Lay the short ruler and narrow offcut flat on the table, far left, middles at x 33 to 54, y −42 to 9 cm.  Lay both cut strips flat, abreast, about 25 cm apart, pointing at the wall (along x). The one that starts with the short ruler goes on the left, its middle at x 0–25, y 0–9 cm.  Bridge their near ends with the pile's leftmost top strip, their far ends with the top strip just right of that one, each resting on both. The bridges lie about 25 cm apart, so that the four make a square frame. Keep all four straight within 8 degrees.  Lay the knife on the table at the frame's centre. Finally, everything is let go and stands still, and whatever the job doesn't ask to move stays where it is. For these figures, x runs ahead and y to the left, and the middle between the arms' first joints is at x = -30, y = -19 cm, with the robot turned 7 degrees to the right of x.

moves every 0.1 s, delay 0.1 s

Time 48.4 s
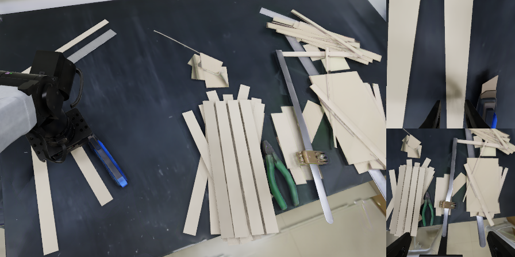C563 R596576305490589545598500522094 L454646306495599509581499559031

L500497504
L500497504
L500497503
L500498502
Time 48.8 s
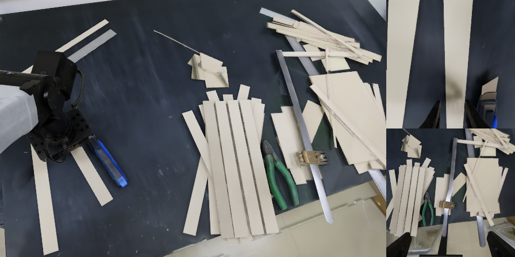C563 R596576305490589545598500522094 L453646307494599509581499559031

hold
hold
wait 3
L500502499500500500513
L500504498499500500513
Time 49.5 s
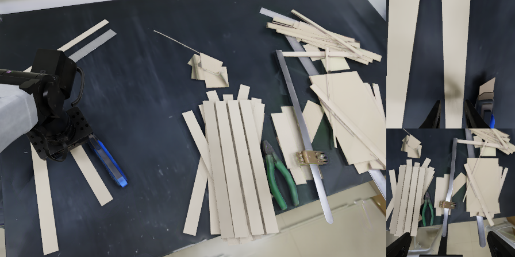C563 R596576305490589545598500522094 L453646307494599510581499559034

L500506498499500500507
L500508497498500500500
L500509497
L500510496497500500500
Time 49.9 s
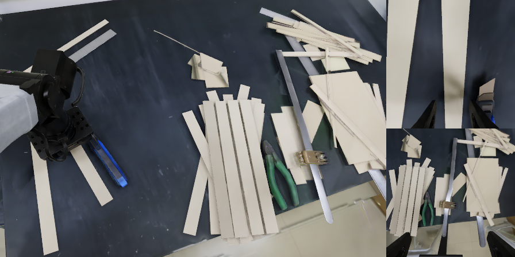C563 R596576305490589545598500522094 L453646307494599510581499559043

L500509496
L500508496
L500508496498500500500
L500508496
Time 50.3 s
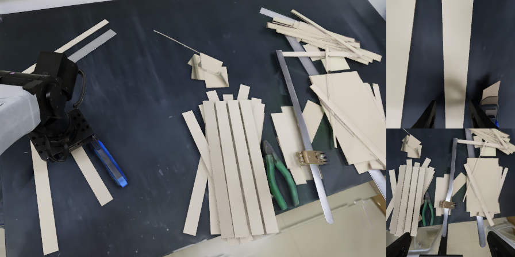C563 R596576305490589545598500522094 L453648307494599508581500559043

L500510495497500500500
L500510495497500500500
L500510494496500500500
L500509495497500500500
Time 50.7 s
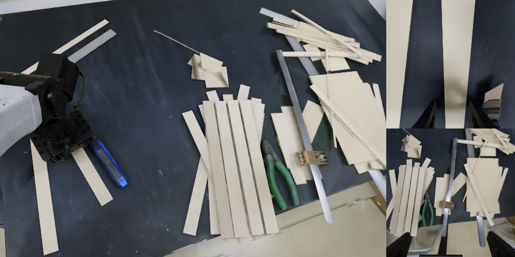C563 R596576305490589545598500522094 L453649307494600507581500559043

L500500500500500500500
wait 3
L500500500500500500477
L500501500500500500477
L500501500500500500487
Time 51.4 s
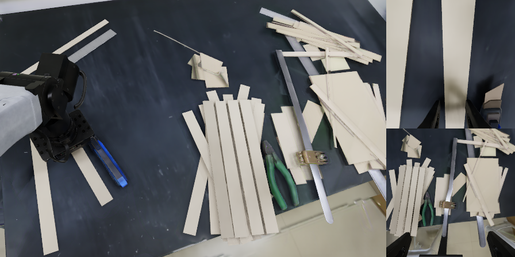C563 R596576305490589545598500522094 L453649307494600507581501559030

L500501500500500500495
L500500500500500500495
L500500500500500500495
L500500500500500500505
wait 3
L500494500
L500488500
L506473500500501500500
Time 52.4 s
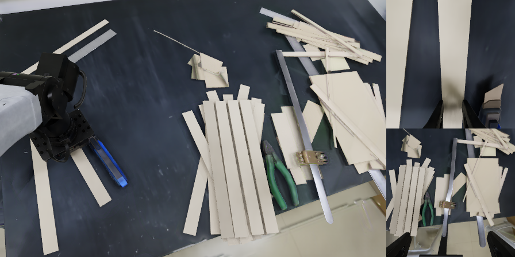C563 R596576305490589545598500522094 L453649307494600508581500559025

L511460498499502500500
L537464496499507500500
L560473493498511500500
L578484490497514500500
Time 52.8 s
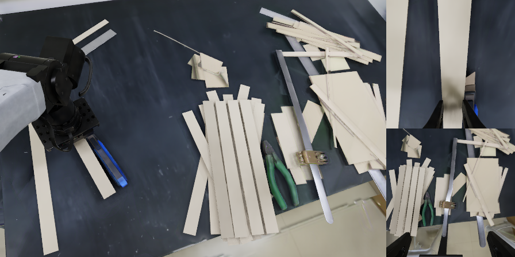C563 R596576305490589545598500522094 L460641310494599510583499555025

L583491491497515500500
L578500493496513501500
L572507492495512502500
L549520491495507502500
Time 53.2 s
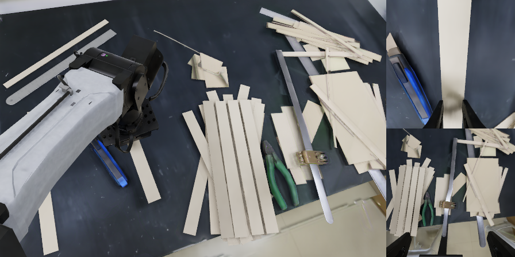C563 R596576305490589545598500522094 L489637310497599512592498538025

L528529491496504502500
L507529492496501502500
L496527498498499502500
L494521498
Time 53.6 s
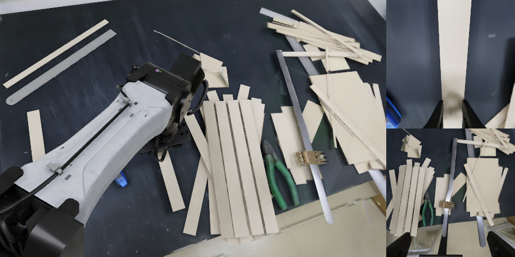C563 R596576305490589545598500522094 L502644308497600509595500531025

L495516499
L495511499
L495509498
L494508496
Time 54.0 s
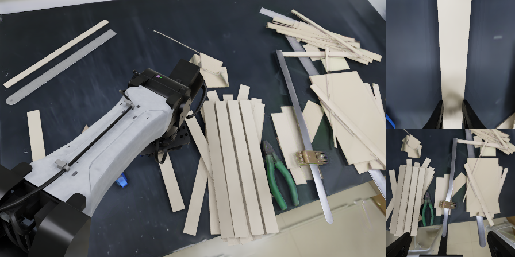C563 R596576305490589545598500522094 L502646309497599510595499531026

L494508496
L493508495497499502500
L493508495498499502500
L494507496498499501514
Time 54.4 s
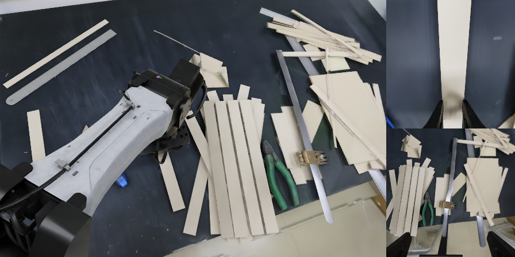C563 R596576305490589545598500522094 L502647308497599510595500531026

L495505497498499501513
L497500501500499500509
hold
hold
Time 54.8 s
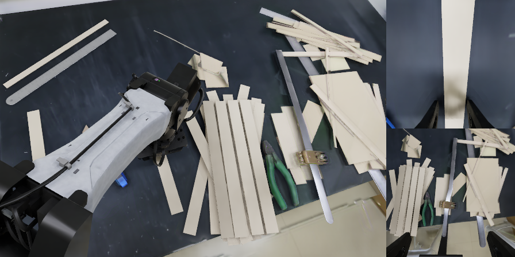C563 R596576305490589545598500522094 L500649307496600508595501532037

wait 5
L501494500
L501489500
L501473500
L501458500
L516452488502504497500
L530455473502508494500
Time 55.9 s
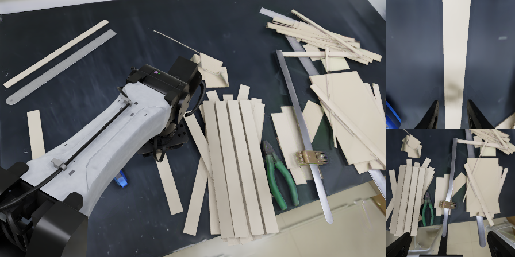C563 R596576305490589545598500522094 L501644308496600509595501533037

L547466459502513492500
L567473453503517488500
L576481461504517486500
L578487473504515485500
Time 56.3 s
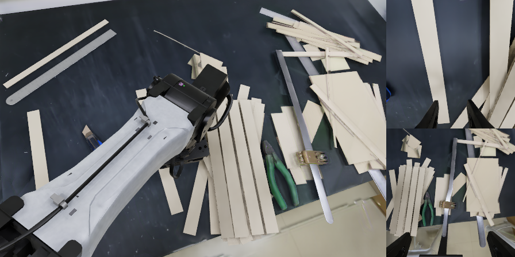C563 R596576305490589545598500522094 L513637298502600510598496520037

L559497486504510487500
L543506494503506489500
L525513501502503492500
L514518501500501495500
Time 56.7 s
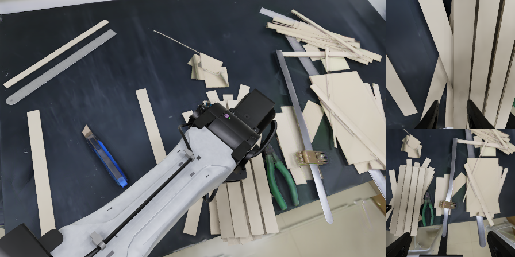C563 R596576305490589545598500522094 L530637292513598513599486508037

L509517498499501497500
L508511498
L508506498
L508503498
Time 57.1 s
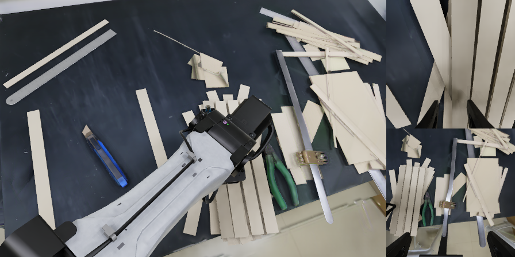C563 R596576305490589545598500522094 L531641292514598513598485509037

L507503497
L506503496
L505503496
L504503497
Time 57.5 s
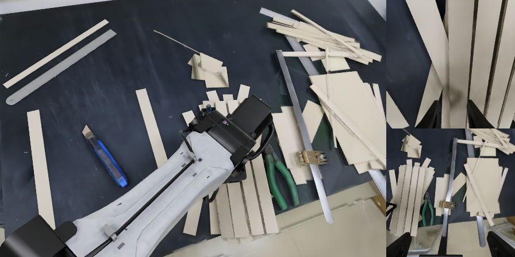C563 R596576305490589545598500522094 L532641292515598514598483509037

L502503498
L502502498
hold
hold
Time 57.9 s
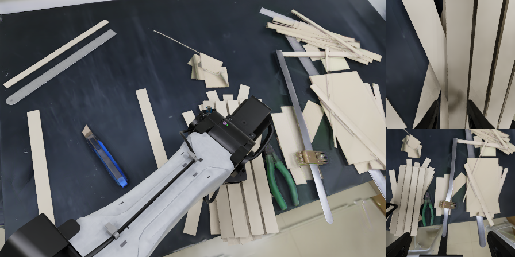C563 R596576305490589545598500522094 L533642292516598512598483509037

hold
L502500500
L504500500
L504500500
L504498501
L503496502
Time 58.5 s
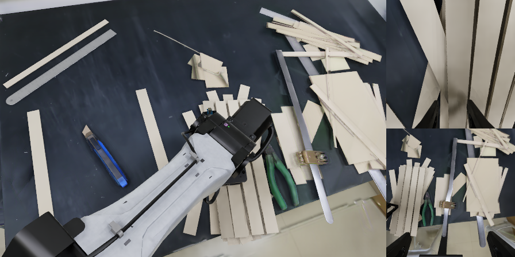C563 R596576305490589545598500522094 L533643291516598511598483508037

L503494503
L503494503
L503494503
L502494503
L502496502
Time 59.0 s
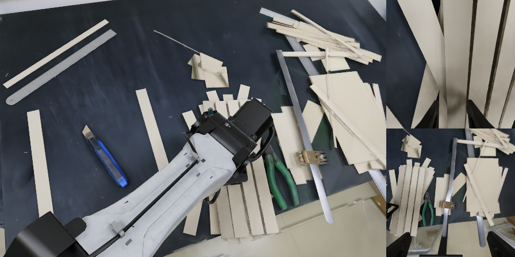C563 R596576305490589545598500522094 L533643292516598512598483508037

L501498500
hold
hold
hold
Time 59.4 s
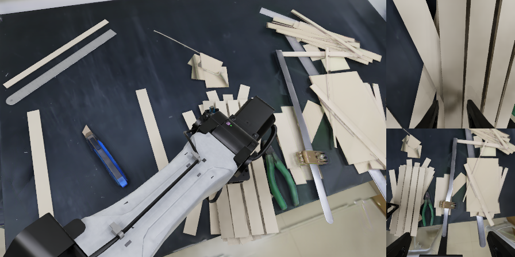C563 R596576305490589545598500522094 L534642292517598513598482508037

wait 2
L499500500500500501493
L499500500500500501493
L499500501500500501495
hold
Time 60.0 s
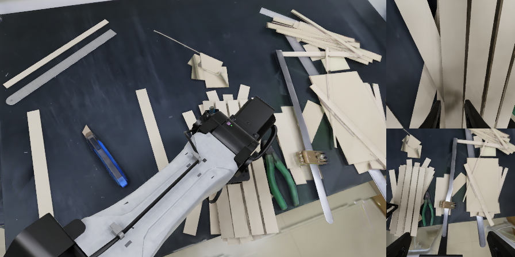C563 R596576305490589545598500522094 L534642292517598512598482508031

hold
hold
L500500500500500500509
L500499500500500500509
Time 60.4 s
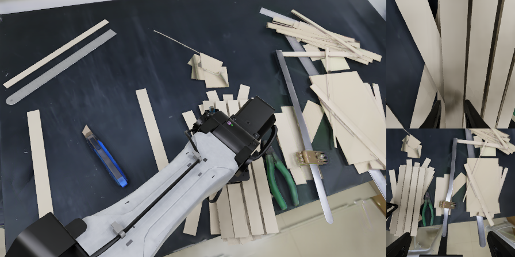C563 R596576305490589545598500522094 L534642292516598512598483508032

L500499500500500500506
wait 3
L500503500
L499506499499500501500
L499507499
L499507499
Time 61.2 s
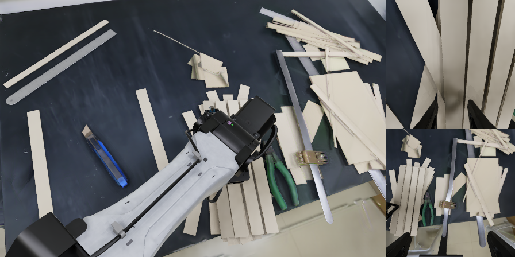C563 R596576305490589545598500522094 L534642292516598512598483508039

L499505500
L500504500
L499505499
L499506499499500501500
L499507498
L498508498
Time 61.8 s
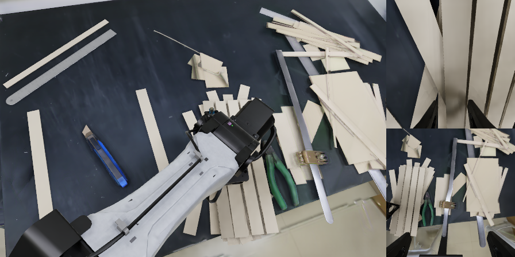C563 R596576305490589545598500522094 L534644292515598511598484509039

L499507499
L499506499499500501500
L499507499
L499507499
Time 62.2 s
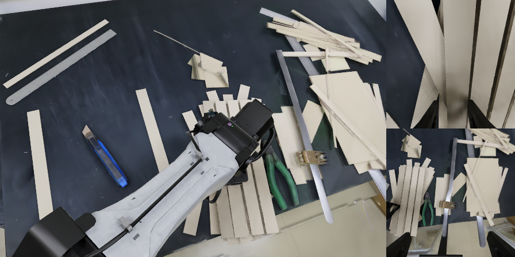C563 R596576305490589545598500522094 L533645292514598510598485509039

L499507499
L499508499
L498509498499500501500
L498510498
L497511497498500502500
L497512497498500502500
L500500500500500500500
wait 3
L500501500500500500480
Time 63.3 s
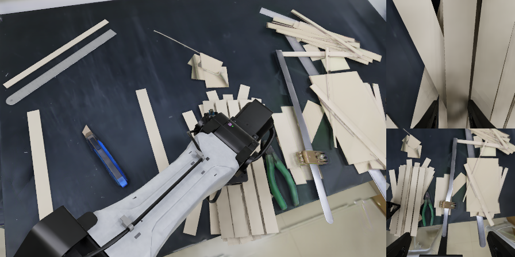C563 R596576305490589545598500522094 L533645292514598510599485509039

L500501500500500500480
L500501500500500500489
L500501500500500500495
L500501500500500500495
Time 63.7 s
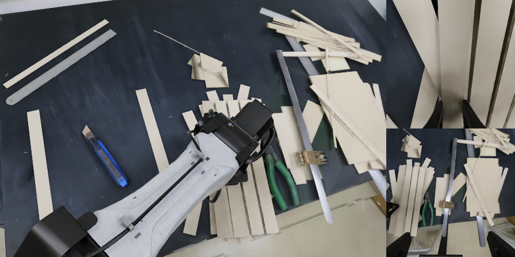C563 R596576305490589545598500522094 L533645292514598510599485509025

L500501500500500500495
L500500500500500500505
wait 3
L500495499
L500489500
L494476498500504500500
L488464496500507500500
L468468488500518500500
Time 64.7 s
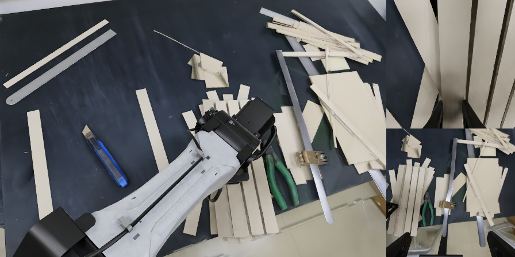C563 R596576305490589545598500522094 L533643292513599510599486508025

L452469482501529498500
L438471479501536497500
L436475482503541495500
L441481482503545494500
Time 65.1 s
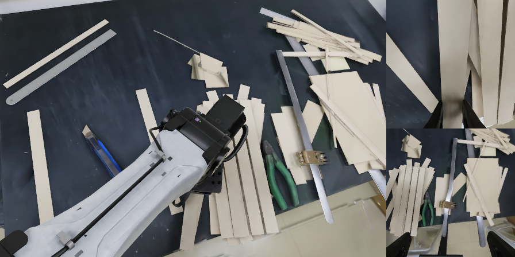C563 R596576305490589545598500522094 L517639285512599503598489485025

L443486478503548494500
L444487477502549494500
L443487476502549494500
L442487475502549494500
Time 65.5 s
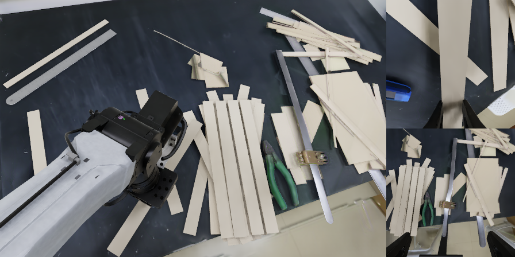C563 R596576305490589545598500522094 L496638280514599497584487448025

L441488471501549494500
L443496470501548494500
L446503470500547495500
L465516476500536495500
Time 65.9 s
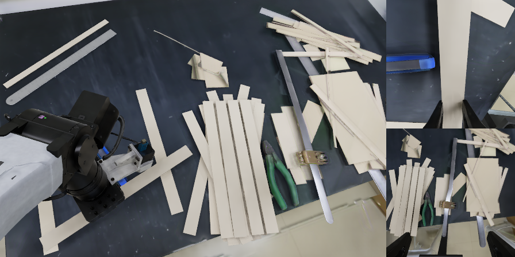C563 R596576305490589545598500522094 L476638274513599490556484419025

L483524484501525495500
L496522492503515496500
L502518499503509496500
L503512502503505497500
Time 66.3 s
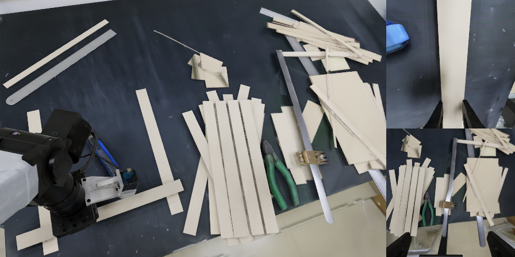C563 R596576305490589545598500522094 L468645269513598486536482408025

L502509501502502497500
L502505497501501497500
L502502496
L502501495
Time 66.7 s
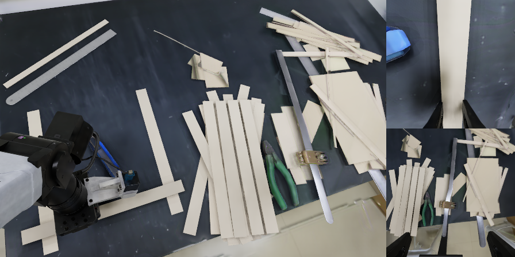C563 R596576305490589545598500522094 L469647271513598488534484407025

L501500495
L501500494
L502500495
L503498497499501498514
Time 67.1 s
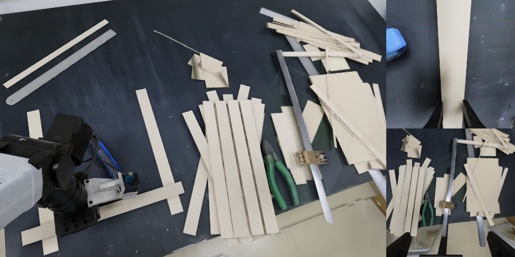C563 R596576305490589545598500522094 L469648270513598487533484407025

L503497499500500498512
L502498500500500498508
L501499504
L501499504
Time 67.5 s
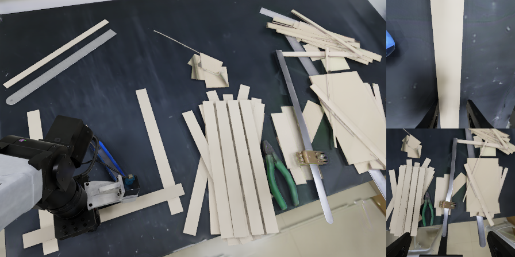C563 R596576305490589545598500522094 L469648268514598485532481407037

L501499504
L501499503
L500499502
hold
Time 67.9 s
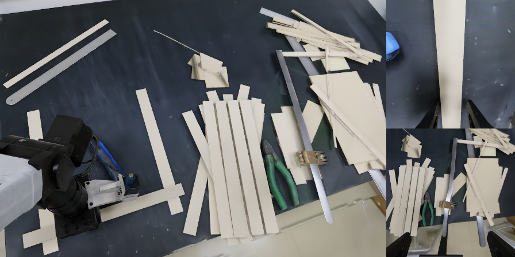C563 R596576305490589545598500522094 L470648269515598486532482407037

hold
L499493501
L499487500
L500471500
L500456499
L520454500501489501500
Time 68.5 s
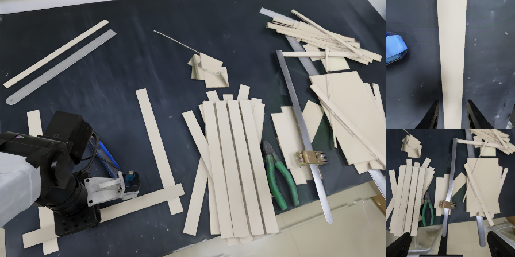C563 R596576305490589545598500522094 L470645270515598488532483407037

L540461499500478501500
L559478497498468502500
L568489500497460502500
L569495505499454503495
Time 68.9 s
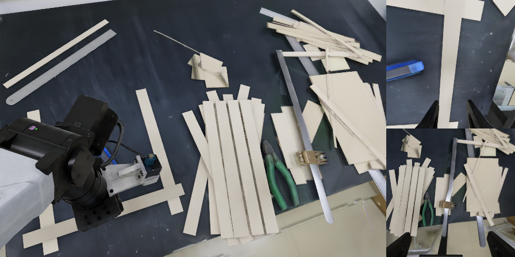C563 R596576305490589545598500522094 L483633272517598494545487412037

L569500512500450503495
L568504516501448505495
L567505519501447505500
L567504520502447506500
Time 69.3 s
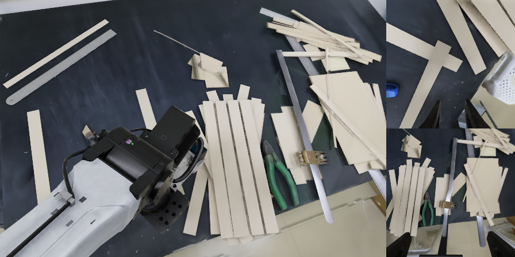C563 R596576305490589545598500522094 L507632273516599500576488436031

L566504519503448507500
L562505517502449508500
L557506513501450509500
L537517508499458509495
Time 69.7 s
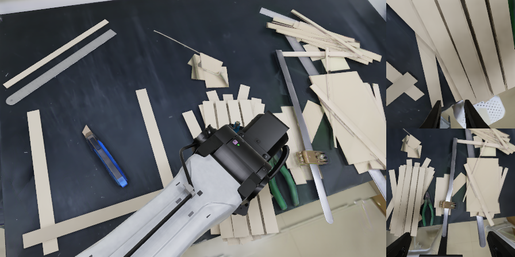C563 R596576305490589545598500522094 L534632279514599508596489474031

L520527504499466510495
L499531499498477510500
L493528501500485509500
L491520502501491507500
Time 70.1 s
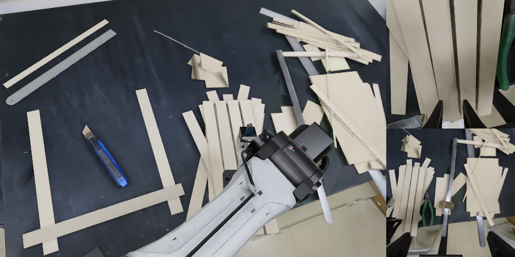C563 R596576305490589545598500522094 L545637280508599509600492502027

L492517502502494506500
L492516502502496506500
L492515502502497506500
L493512503502498506500
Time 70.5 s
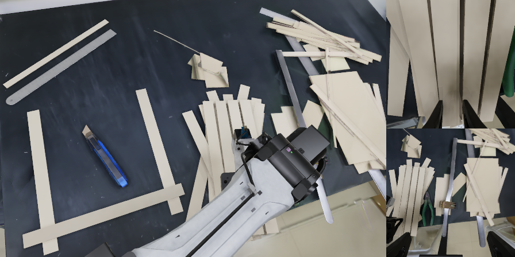C563 R596576305490589545598500522094 L544639280506599509600493506027

L493512502502498506500
L493512502502498506500
L493512502502498506500
L493511502501498506500
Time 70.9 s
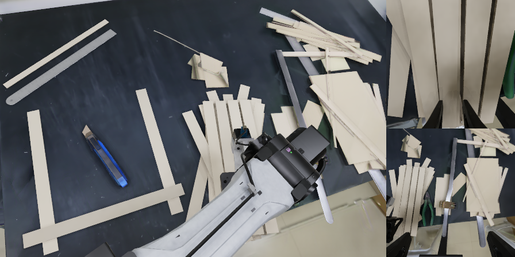C563 R596576305490589545598500522094 L544639280505599510600494507027

L494510501500499504500
L496506500
L498500499
L500498499
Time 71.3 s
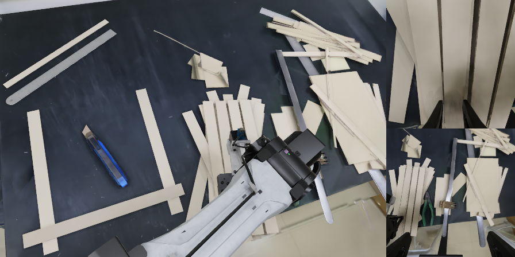C563 R596576305490589545598500522094 L542643281501599511600498508027

L500498499
L500498499
L500498499
L500498500
L501498499
L501497500
L501497499
L501497500
L501498499
L501497500
L501498500
L500498500
L501498500
L501498500
L501498499500500500516
L501498500500500500516
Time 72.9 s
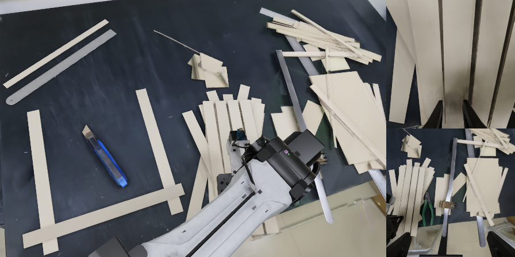C563 R596576305490589545598500522094 L542643281501599510600498508030

L500498500500500500509
L501498501
L501498501
L502498501
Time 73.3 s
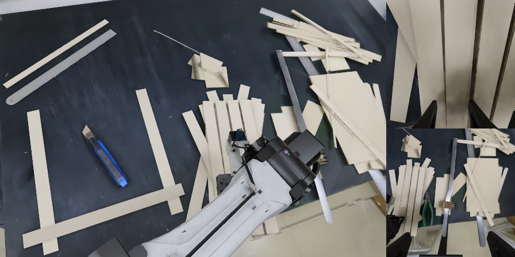C563 R596576305490589545598500522094 L542643280500599510600499508042

L501501501
L500505500500500501500
L500506500
L499507500
L499508500
L499509500
L499510500499500502500
L499511500
L499512499
L499513499
L498514499498500503500
L498515499498500503500
L498516499498500503500
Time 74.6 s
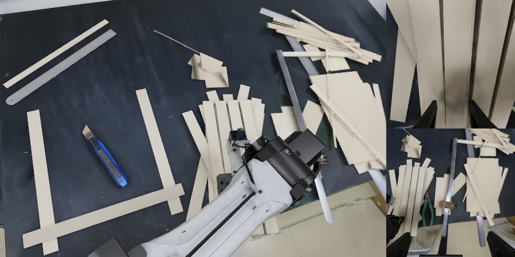C563 R596576305490589545598500522094 L542642281501599510600499508042

L498517498498500503500
L498517498498500503500
L497518498498500503500
L497519498497500503500
L497520498497500504500
L497521498497500504500
